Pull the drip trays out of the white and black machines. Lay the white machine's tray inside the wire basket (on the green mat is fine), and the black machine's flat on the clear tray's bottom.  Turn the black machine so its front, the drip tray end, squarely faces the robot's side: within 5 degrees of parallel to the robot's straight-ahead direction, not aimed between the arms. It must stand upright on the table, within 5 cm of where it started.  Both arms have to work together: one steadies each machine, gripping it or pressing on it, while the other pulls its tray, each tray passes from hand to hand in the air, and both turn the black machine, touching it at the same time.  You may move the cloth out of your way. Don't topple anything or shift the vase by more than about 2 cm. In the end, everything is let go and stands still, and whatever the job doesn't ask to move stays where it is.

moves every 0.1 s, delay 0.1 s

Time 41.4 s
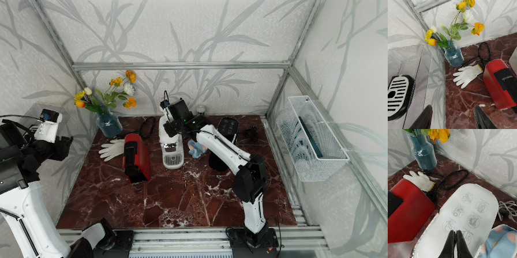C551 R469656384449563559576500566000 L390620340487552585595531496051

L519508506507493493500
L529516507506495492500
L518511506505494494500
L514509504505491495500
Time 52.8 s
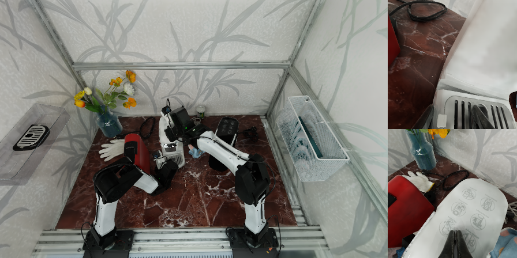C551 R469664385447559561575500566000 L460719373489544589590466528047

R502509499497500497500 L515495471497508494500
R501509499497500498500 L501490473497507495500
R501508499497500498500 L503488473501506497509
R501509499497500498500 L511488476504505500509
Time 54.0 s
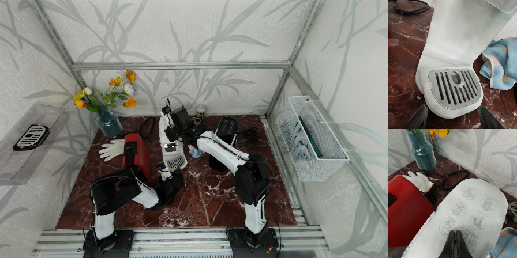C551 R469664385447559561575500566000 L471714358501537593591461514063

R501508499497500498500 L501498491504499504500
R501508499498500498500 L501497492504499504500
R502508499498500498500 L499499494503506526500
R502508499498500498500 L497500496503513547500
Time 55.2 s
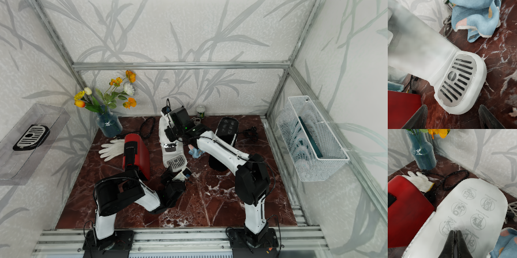C551 R469664385447559561575500566000 L474713356500532595558577474063

R501508498498500498500 L498501497501518560500
R501508498497500498500 L498501497501511538500
R501508498497500498500 L498501497500506520500
R501508498498500498500 L498501497500503511500
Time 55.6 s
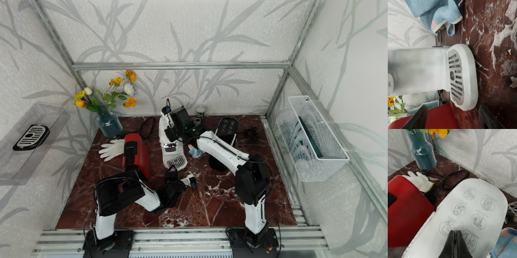C551 R469664385447559561575500566000 L474714356500532595505595468063

R501508498498500498500 L498501496500501507500
R501508498498500498500 L499501496500501504500
R501508498498500498500 L498501497
R501508498498500498500 L498501497
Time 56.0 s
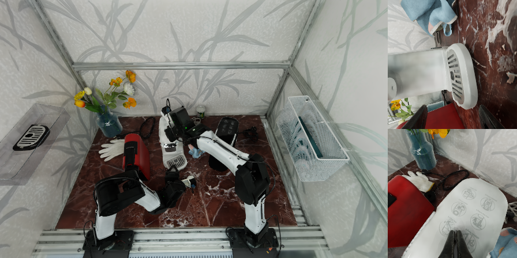C551 R469664385447559561575500566000 L474714355500532595498595468063

R501508498498500498500 L499500499
R501508498498500498500
R501508498498500498500
R501508498498500498500
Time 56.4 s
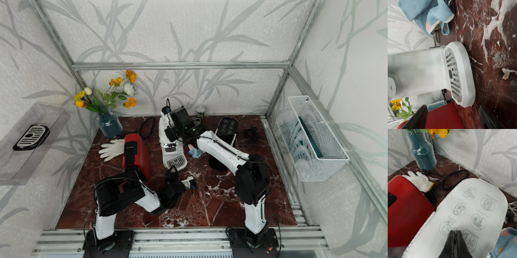C551 R469664385447559561575500566000 L473714355500532595496595468063

R501508498498500498500
R501508498498500498500 L504502505
R501508498498500498500 L508505511
R501508498498500498500 L510507516
R501508498498500498500 L512508520
R501508498498500498500 L508505524
R501508498498500498500 L506502526
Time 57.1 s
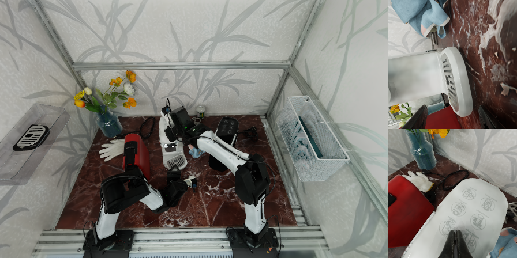C551 R469664385447559561575500566000 L475717357499532595495595468063

R501508498498500498500 L505500519500502498465
R501508498498500498500 L506501511500503498465
R501508498498500498500 L507500506500503498481
R501508498498500498500 L508500505501503498500
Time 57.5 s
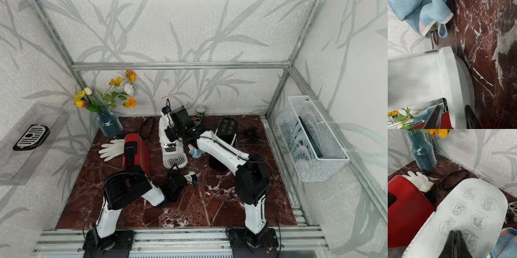C551 R469664385447559561575500566000 L475717362497532595496594468029

R501508498498500498500 L507499505501502497500
R501508498498500498500 L507499505501502497500
R501508498498500498500 L505497512501502497500
R501508498498500498500 L503495516
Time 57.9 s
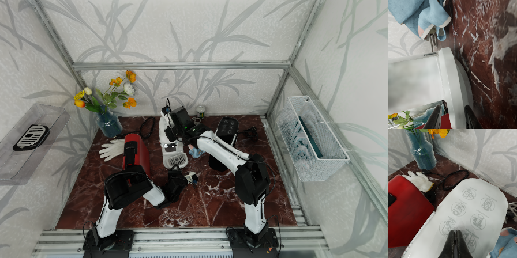C551 R469664385447559561575500566000 L476718363499532595496594468029

R501508498498500498500 L500496518
R501508498498500498500 L500498512
R501508498498500498500 L501500509
R501508498498500498500 L502500507
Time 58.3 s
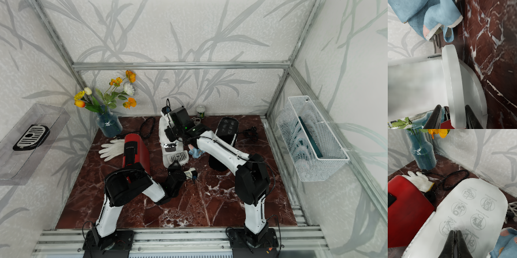C551 R469664385447559561575500566000 L476717368500532595497595468029

R501508498498500498500 L501499509
R501508498498500498500 L500498510
R501508498498500498500 L500499510
R501508498498500498500 L500499509
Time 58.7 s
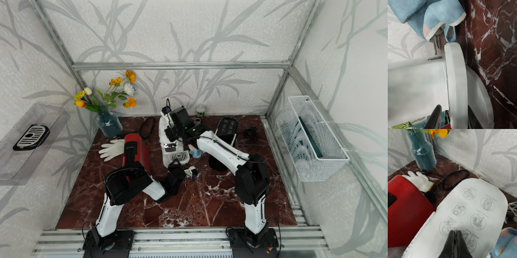C551 R469664385447559561575500566000 L476716370500532595497595468029

R501508498498500498500 L501500506500500500471
R501508498498500498500 L501500503500500500471
R501508498498500498500 L500501502500500500485
R501508498498500498500 L500502502499500501485
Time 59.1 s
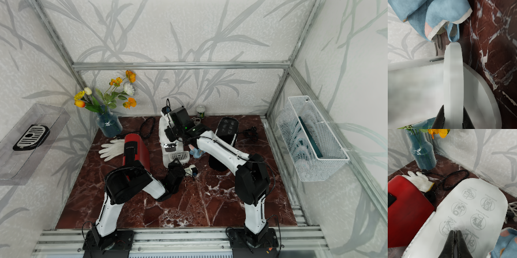C551 R469664385447559561575500566000 L476716372500531595497595469016

R501508498498500498500 L500502501499500501485
R501508498498500498500
R501508498498500498500
R501508498498500498500
R501508498498500498500
R501508498498500498500 L499501501
R501508498498500498500 L499501501
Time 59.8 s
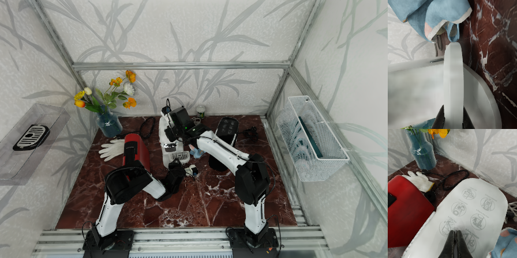C551 R469664385447559561575500566000 L476716372501532595497595468016

R501508498498500498500 L498501501
R501508498498500498500 L498501501
R501508498498500498500 L498501501
R501508498498500498500 L498501501
R501508498498500498500 L498501501
R501508498498500498500 L498501501
R501508498498500498500 L498501501
R501508498498500498500 L499496490501500500490
R501508498498500498500 L500490478503500500490
R501508498498500498500 L501485467504500500490
R501508498498500498500 L500479459505499500490
R501508498498500498500 L501470457506502499490
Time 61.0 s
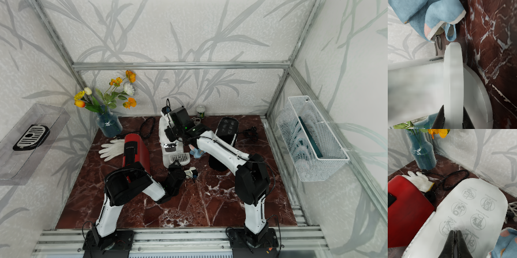C551 R469664385447559561575500566000 L477716367501531595495595469016

R501508498498500498500 L499462460507504497490
R501508498498500498500 L496461467508504495490
R501508498498500498500 L498459469508506495490
R501508498498500498500 L500458468508508495490
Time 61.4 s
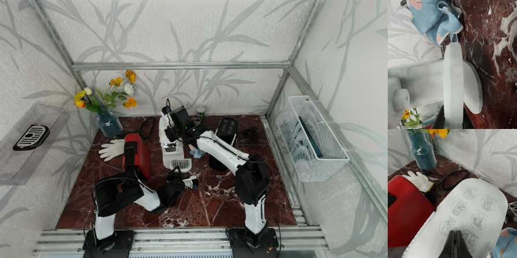C551 R469664385447559561575500566000 L478709355509528595491596472016

R501508498498500498500 L502457468508509495490
R504486496498500498500 L508448467508513494490
R507463494498500498500 L512443467507517494490
R515457490496500502514 L513443471506518496490
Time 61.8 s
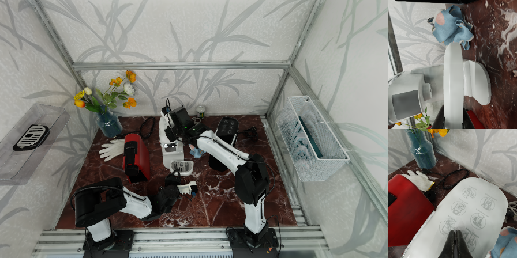C551 R469664384449562559575500566000 L481698346521523595491597479016

R521451489497500508507 L513448475504518498490
R521446492501501514500 L511462479502516501490
R524443488501502519500 L509466483501515502490
R525440486503502523506 L508461486501515501490
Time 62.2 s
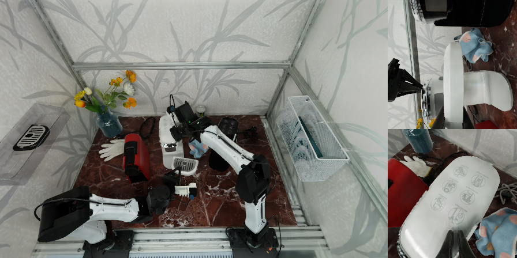C551 R478665381454573550577505564004 L484682341536517592492598484016

R522437486504501526506 L507457489502514500490
R520432489506501528510 L505452492502513498490
R517428491508501530507 L502453495501511499490
R516429491509500530500 L499455496500511500490
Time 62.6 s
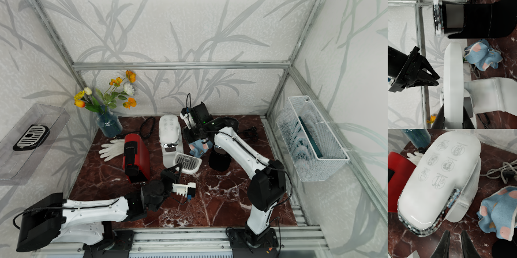C551 R490665374449575542580522557014 L486669339547516587490599487016

R516429491510500530507 L499453495500511500490
R515429491511500530507 L498453495501511500490
R514430491511500529500 L499455494501511500490
R514430486511500529507 L499470493500509499490
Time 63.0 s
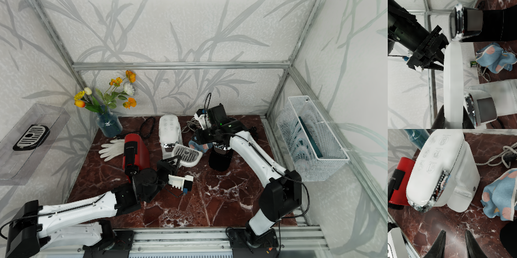C551 R501662369440571537578541547022 L486655340554516583489599488016

R515431482511499530507 L500483492500507499490
R509434484513499527500 L500493491500505499490
R506436479513499526509 L500493492501503498490
R505438475513499526509 L499489494502502497490
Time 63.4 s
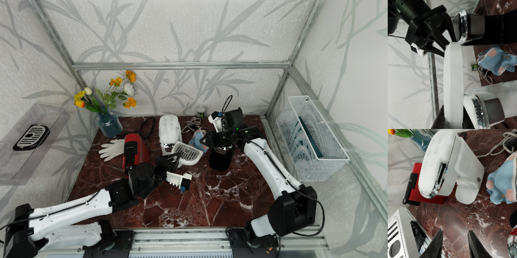C551 R510659362431563534572559536031 L486652340558519579486598487016

R504442476513498524505 L498487495502501496490
R504441474514499524509 L498488495502501496490
R501443472514499523509 L499490496502501496490
R500448470514499522505 L500494498
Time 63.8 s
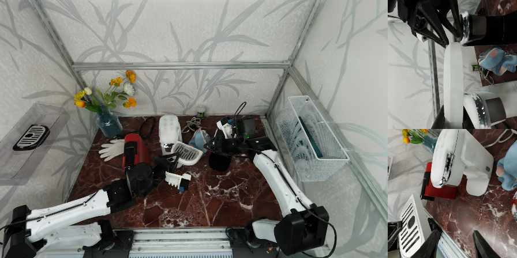C551 R514657351422555532562573527044 L485650339559517579487598488016

R498447481517498518500 L501498499
R498448486518498516509
R497450489519498514509
R499454487518499513505
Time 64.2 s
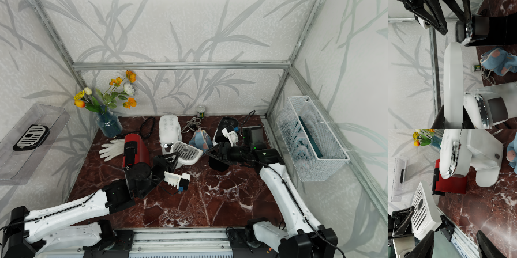C551 R516655343417547530554582519052 L485649339559516579489599489016

R499453488520499512500
R498452491521498511500 L500502500
R498454494521498510500 L500503500
R498456495521498510500 L500504500
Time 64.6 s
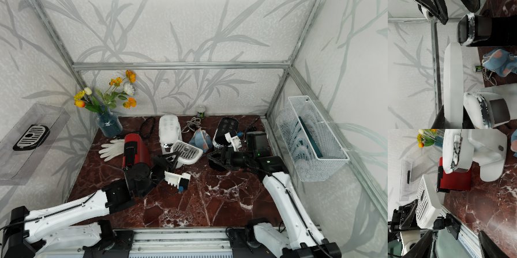C551 R517655338415543530549586515055 L486648339559515579490599489016

R498457495521498509500 L500503500
R498456494522498509500 L500502500
R498455496522498508500
R498456498523498507500
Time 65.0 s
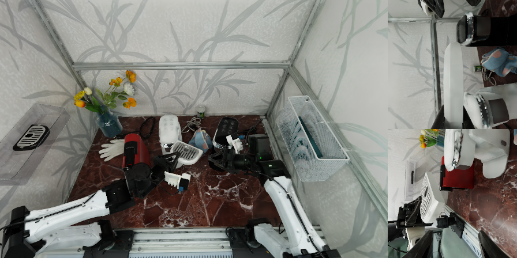C551 R517654335414540530545588512055 L485648339559515579490599489016

R497457501523498506500
R497459502523498505500
R497459503524498505500
R497459503524497505500
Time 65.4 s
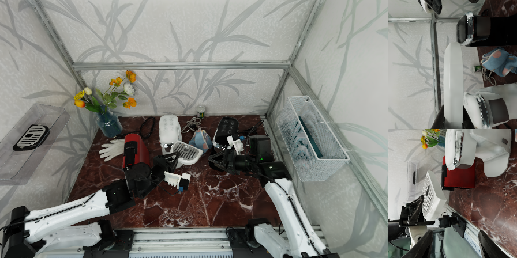C551 R517654334413539530544589511055 L485648339559515579490599489016

R497462503523498504500
R498469506519498503500
R498476508515499502500
R499481509512500501500
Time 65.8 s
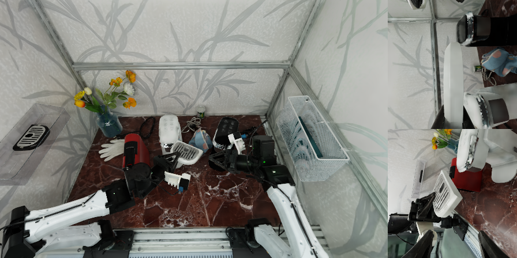C551 R517648333411533532541589521055 L485648339559515579490599489016

R499485508510500501500
R500490506507500500500
R500494504505500500500
R500498502
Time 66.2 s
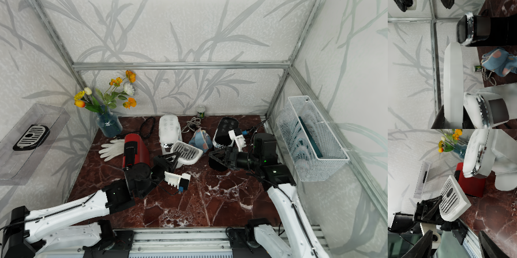C551 R517644335411529535539587529055 L485648339559515579490599489016

hold
hold
R500502500
R500502500
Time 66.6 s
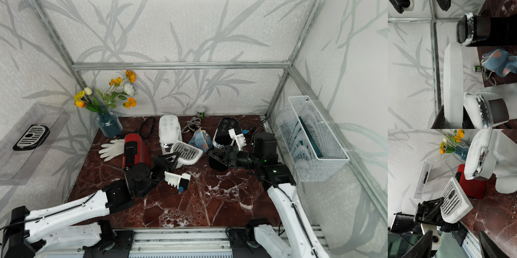C551 R516643335411528535539587531055 L485648339559515579490599489016

R500502500
R500502500
R500502500
R501502500
R501502500
R500502500
R497505501494501506500
R495508502489502512500
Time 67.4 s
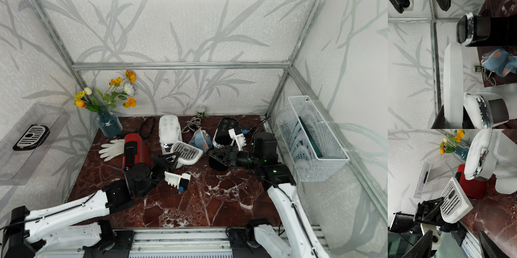C551 R516643335411528535539586531055 L485648339559515579490599489016

R493511503485503517500
R491508503484503520500
R489502504485503521500
R488499503486502522500
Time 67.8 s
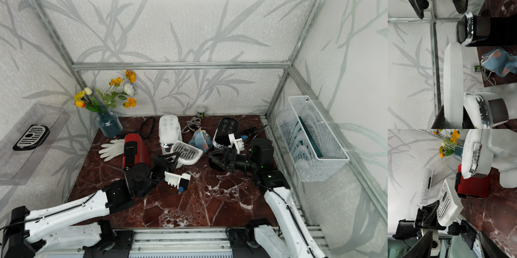C551 R516649336409523536531593518055 L485649339559515579490599489016

R489497504487503523500
R490497504487503523500
R489494505488503522500
R488492507490504521500
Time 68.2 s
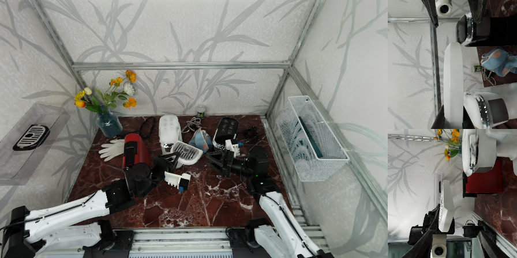C551 R512654337407509535510600499055 L485649339559515579489599489016

R484490510493504516500
R484490511496504511500
R486489511499504508500
R489491511500504505500
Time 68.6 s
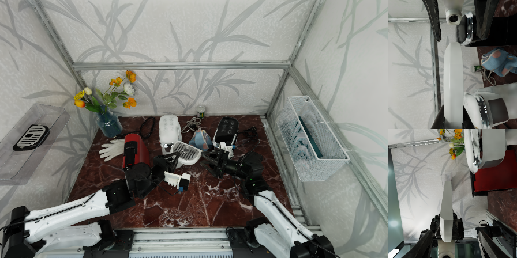C551 R506654338406501535497600491055 L485649339559515579489599489016

R491492510500504504500
R492492508501503503500
R492490508501503503500
R492489508502503502500
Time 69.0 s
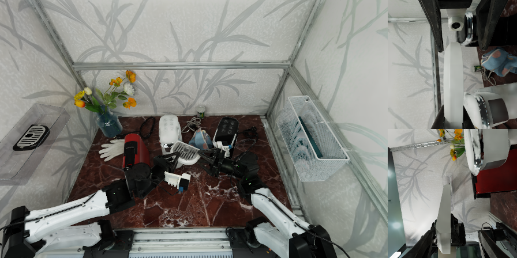C551 R503654340407500536495599489055 L485649339559515579489599489016

R491488508502503502500
R493488507502503502500
R496490506502502502460
R499490505502502502460
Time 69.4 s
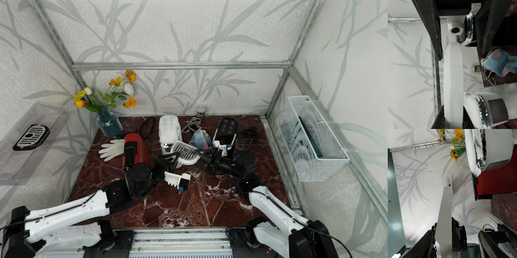C551 R500654341407500536495599489046 L485649339559516579489599489016

R499491504502502502463
R499496503501501501482 L500495500
R499497503502501500484 L500495500
R499498503502501500484 L500496500
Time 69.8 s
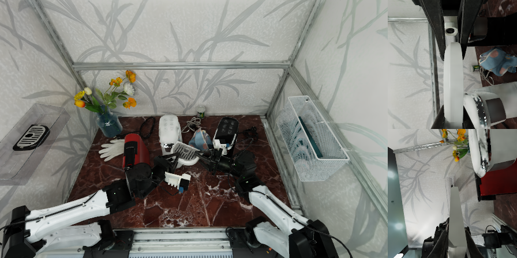C551 R500652341407498537493599489016 L485650339559517579489599488016

R499498502502501500484 L500496500
R500499502 L500497499
L501497499
L501498499
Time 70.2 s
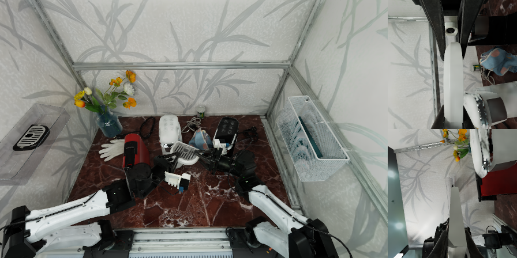C551 R500652342407497537493599489016 L485649339558516580489599488016

L501498499
hold
hold
hold
L501499499500501500540
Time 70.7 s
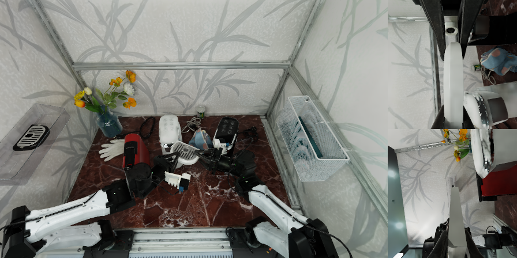C551 R500651342407497537493599490016 L485649339558516580489599489016

L501499499500501499540
L500499499500500500531
R500499497 L498503500
R500497496498498502490 L497506501498499503500
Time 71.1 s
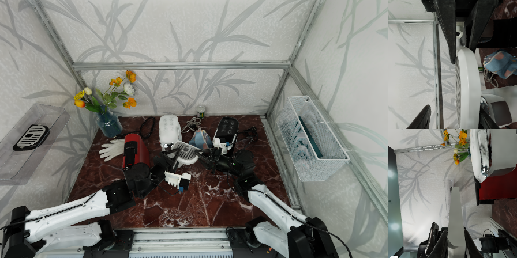C551 R500652343408498539495600493016 L486647338560513579491599490055

R500496496498498502490 L497506502498498503500
R500497496498498502490 L497507502498498503500
R500497496498498502490 L498505502498499502500
R500497497 L498504502
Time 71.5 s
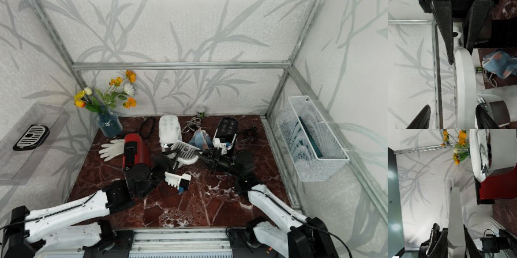C551 R500652343408498540494599492016 L486648338560514578490599490055

R500498498 L499502501
R500499498
R510498511501504500490
R520498523501508499490 L500498501
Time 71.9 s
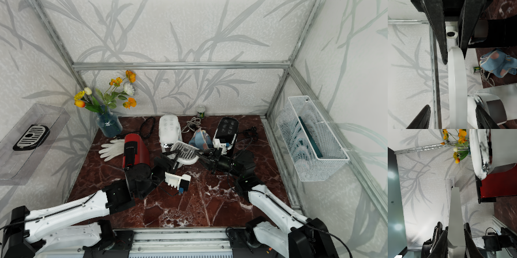C551 R500652342408498538493599490016 L486649338560516578489599488055

R528497534502511499490 L500498501
R519497527502508499490 L500498501
R520489521505508495490
R524480516508509492490
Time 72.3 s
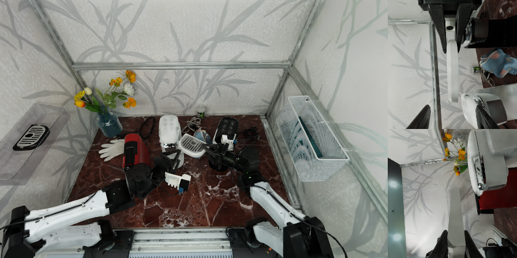C551 R508652351412499548493599489016 L486649338560516578489599488055

R525478515509509491490
R529477515510511488490
R529482514508512486490
R526488512506511486490
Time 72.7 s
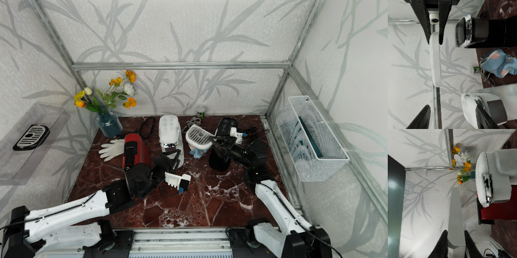C551 R516644355417499556499600500016 L486649338560516578489599488055

R529486512507512485490
R531486513507512484490
R529488513506512486490
R531486514507512485490 L502500503497499498500
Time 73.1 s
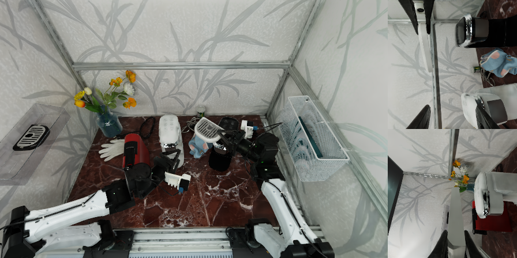C551 R525637358424504565511599508016 L486649338560516578489599488055

R532485513507513485490 L505501506494499496500
R529486512506512486490 L506503507493498496500
R532484514507513485490 L507509508491499497495
R533485515506513484490 L508512507489499497495
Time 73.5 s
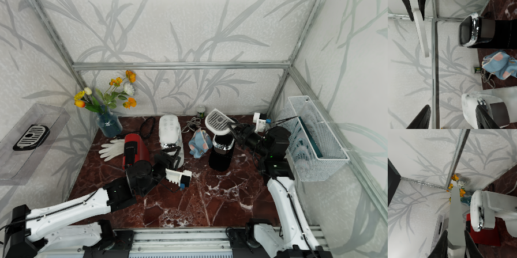C551 R534630362433506574524596514016 L487647340559516579494599485055

R531488515505512486490 L507511506489500497500
R534487515505513485490 L508511506488500496500
R536488514505513484490 L508512507487500495500
R532490513504512486490 L508512506489500496500
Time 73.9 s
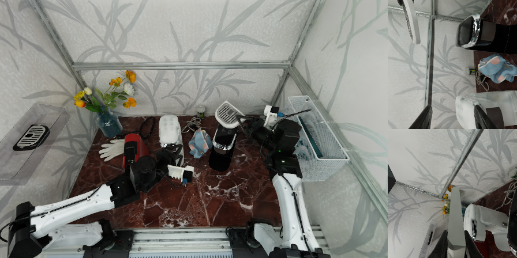C551 R544623365443507582537591518016 L488647343558519579500597476051

R535489511505513484490 L509513506488500496492
R537490511504513483490 L510513506487500495492
R534491510503511485490 L509512506488500496500
R538491509503512484490 L508513507487500496500
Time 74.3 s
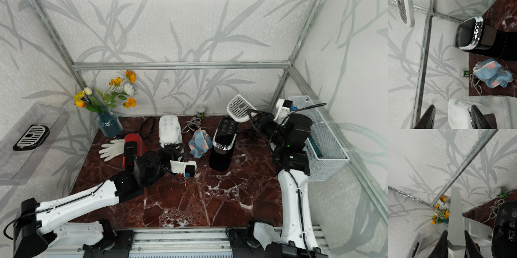C551 R554617368455508589551584518016 L491648346558523578507594467044

R539493508502513483490 L509514507486500495500
R535495507501511485490 L508513506487500496500
R538495506500512483490 L510514506486500495492
R541496505499512482490 L510514507485500495492
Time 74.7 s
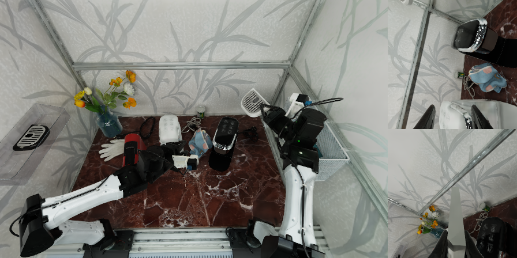C551 R565613369467510594564575515016 L493649349558528576514589457042

R537498505499511484490 L509513506487500496500
R540499503498512483490 L509514507486499495500
R542501502497512482490 L510516506485500495500
R539501502497511484490 L510515506486500495500
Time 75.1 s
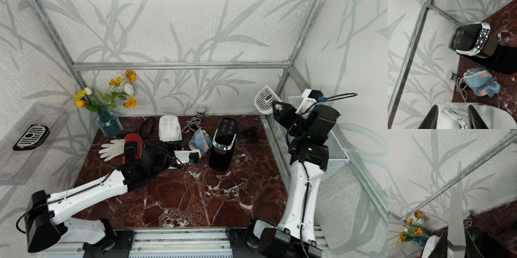C551 R576610370479513597576565508016 L495650352559532574521583448037

R542500502497512483490 L510515507485500495491
R543501501496511482490 L511515507484500494491
R539501501496510483490 L510514507485500495495
R543502501496510483490 L510515507484500495495
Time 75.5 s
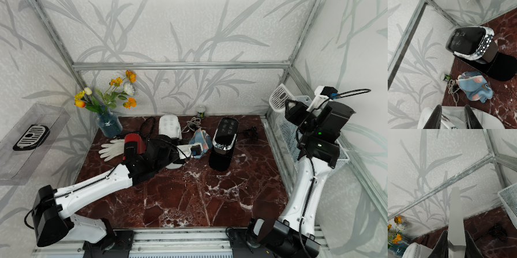C551 R589608370493515599585552498016 L498651356560536571528574439029

R544503501495510482490 L510517507483500495495
R541503502495509484490 L510516506484500495500
R543506501492508484490 L510517506484500495495
R544509501490507484490 L511517505484500495495
